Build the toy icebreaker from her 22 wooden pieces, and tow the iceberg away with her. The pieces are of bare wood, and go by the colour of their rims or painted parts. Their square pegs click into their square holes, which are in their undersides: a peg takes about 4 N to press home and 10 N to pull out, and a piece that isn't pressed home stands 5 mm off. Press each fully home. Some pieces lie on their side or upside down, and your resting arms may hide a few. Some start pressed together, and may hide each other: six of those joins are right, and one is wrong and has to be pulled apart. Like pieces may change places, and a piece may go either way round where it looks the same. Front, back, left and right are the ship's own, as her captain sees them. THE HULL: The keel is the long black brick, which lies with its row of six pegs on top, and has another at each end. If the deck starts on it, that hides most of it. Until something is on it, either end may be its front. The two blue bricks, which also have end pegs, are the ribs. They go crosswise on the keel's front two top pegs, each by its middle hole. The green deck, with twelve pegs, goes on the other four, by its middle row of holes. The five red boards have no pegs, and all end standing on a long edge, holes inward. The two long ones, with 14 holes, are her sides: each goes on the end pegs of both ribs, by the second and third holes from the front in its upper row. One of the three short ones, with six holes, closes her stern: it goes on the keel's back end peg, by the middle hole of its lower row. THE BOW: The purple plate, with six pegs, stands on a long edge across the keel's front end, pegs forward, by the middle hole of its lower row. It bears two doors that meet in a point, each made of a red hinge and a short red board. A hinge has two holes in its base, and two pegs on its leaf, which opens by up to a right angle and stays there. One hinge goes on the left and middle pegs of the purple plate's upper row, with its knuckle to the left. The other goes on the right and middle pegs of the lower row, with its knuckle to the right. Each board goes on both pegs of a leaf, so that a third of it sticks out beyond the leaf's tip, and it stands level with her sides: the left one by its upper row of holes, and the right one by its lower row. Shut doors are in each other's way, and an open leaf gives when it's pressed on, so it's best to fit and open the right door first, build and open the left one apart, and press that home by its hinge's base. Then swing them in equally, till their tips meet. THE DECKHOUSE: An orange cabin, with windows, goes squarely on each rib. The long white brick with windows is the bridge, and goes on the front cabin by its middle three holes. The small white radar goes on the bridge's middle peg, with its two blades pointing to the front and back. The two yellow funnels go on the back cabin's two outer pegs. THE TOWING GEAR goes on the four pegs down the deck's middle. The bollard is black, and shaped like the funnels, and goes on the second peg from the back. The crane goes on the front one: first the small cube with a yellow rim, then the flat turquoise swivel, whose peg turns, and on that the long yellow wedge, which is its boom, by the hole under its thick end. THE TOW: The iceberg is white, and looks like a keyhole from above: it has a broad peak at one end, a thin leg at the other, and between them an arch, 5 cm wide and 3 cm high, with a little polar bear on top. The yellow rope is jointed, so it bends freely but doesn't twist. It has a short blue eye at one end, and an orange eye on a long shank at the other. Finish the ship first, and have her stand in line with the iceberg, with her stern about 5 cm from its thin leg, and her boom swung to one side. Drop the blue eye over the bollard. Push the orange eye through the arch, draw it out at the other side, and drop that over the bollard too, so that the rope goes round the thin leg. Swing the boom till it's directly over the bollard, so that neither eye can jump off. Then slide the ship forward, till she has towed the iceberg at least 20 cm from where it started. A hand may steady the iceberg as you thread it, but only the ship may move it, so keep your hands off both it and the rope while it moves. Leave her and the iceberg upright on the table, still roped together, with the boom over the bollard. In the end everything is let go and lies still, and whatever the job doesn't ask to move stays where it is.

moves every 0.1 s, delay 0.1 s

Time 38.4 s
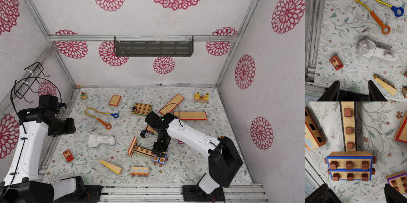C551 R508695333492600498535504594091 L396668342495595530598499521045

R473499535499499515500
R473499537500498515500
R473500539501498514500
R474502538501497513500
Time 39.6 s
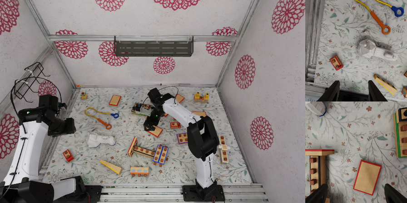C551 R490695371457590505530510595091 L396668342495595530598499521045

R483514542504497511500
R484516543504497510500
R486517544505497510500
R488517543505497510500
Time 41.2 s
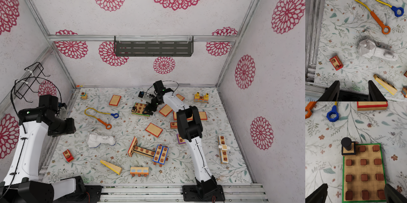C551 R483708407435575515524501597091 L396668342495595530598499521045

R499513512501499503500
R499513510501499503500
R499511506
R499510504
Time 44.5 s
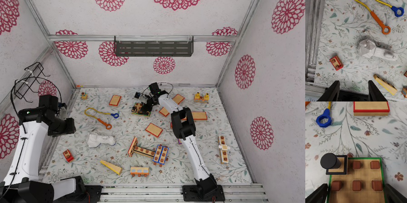C551 R475716412431571515522500598091 L396668342495595530598499521045

hold
R501500500500499500460
R501500500500499500460
R501500500500499500460
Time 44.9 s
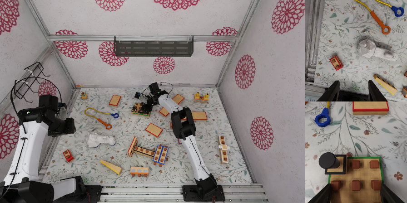C551 R475716413432571516522499598076 L396668342495595530598499521045

R501500499500499500460
R501500499500499500460
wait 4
R500485500
R499470500
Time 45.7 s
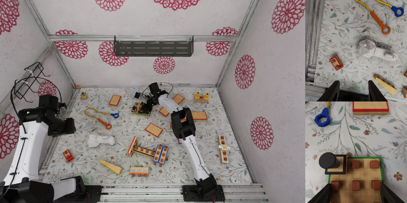C551 R475716413432572515522500598077 L396668342495595530598499521045

R493463511507500505490
R487461520514501510490
R484469524519501513490
R481467528523501516490
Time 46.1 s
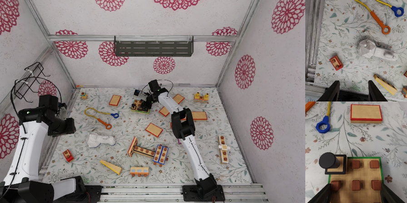C551 R473712416430569519521494598077 L396668342495595530598499521045

R476450518524501518490
R471429508526501519490
R474431505522500516490
R470423487519500514490
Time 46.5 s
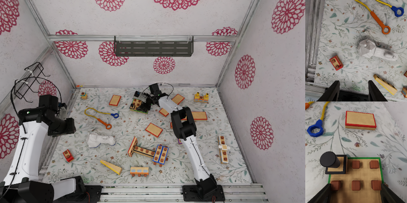C551 R470711417424560527523485596077 L396668342495595530598499521045

R477429491515501512490
R479427476512502511490
R482429474509503509490
R487436465505504506490
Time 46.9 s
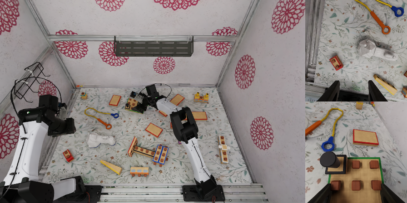C551 R464702409421554529523482596077 L396668342495595530598499521045

R489440463503504504490
R493446462502505503490
R498453461500505502490
R501459460498505501490
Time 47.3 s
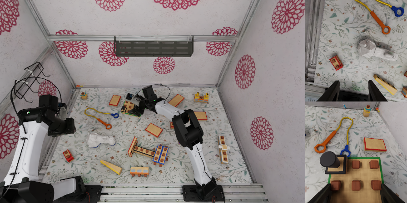C551 R461693396422556528523484596077 L396668342495595530598499521045

R502465473499505502490
R504469472499505501490
R506472467499505501490
R508473458498505499490
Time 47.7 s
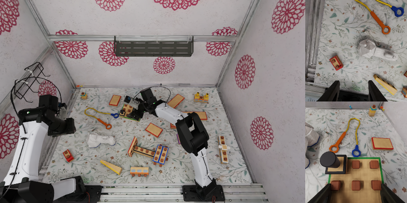C551 R463691386425560526525489596077 L396668342495595530598499521045

R504470468500504501490
R505468469501504502490
R509473468500505501490
R514479460498505499490
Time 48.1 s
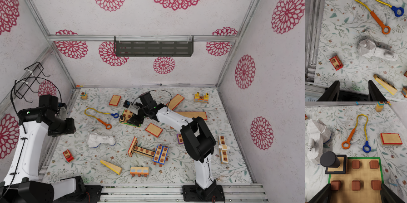C551 R465689374427564524525492596077 L396668342495595530598499521045

R509478469500504501490
R510479470500504501490
R513482469500505501490
R517486461498505499490
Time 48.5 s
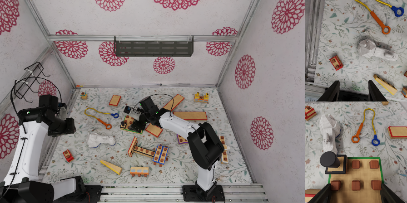C551 R468688365430567522526495596077 L396668342495595530598499521045

R512483470500505500490
R512484471500505501490
R516488471500505500490
R521494463499505499490
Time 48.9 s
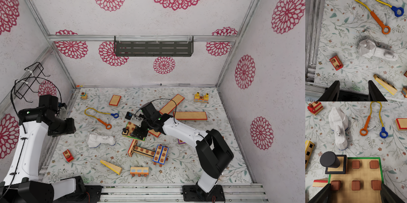C551 R472688354433571521527498596077 L396668342495595530598499521045

R515490473500504500490
R515492475501505501490
R515496479501505501490
R518501475501505500490
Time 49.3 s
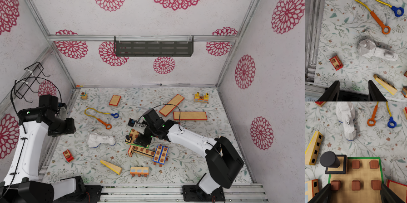C551 R478691343437575519528500596077 L396668342495595530598499521045

R514498479501504501490
R509493487502504502490
R506496493503504503490
R503499496503504503490
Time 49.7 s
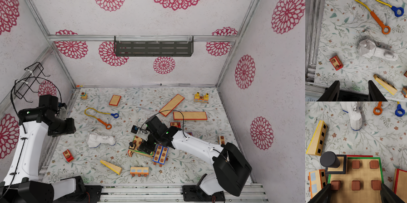C551 R482693337439577518529501596077 L396668342495595530598499521045

R502501497503503503490
R499497500504503505490
R497494502505503506490
R497494502505503506490
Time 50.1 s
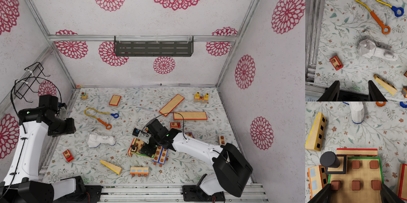C551 R484697335441579517530502595077 L396668342495595530598499521045

R497494502505503506490
R496493502505503506490
R496491503505503506490
R495488503505502506490
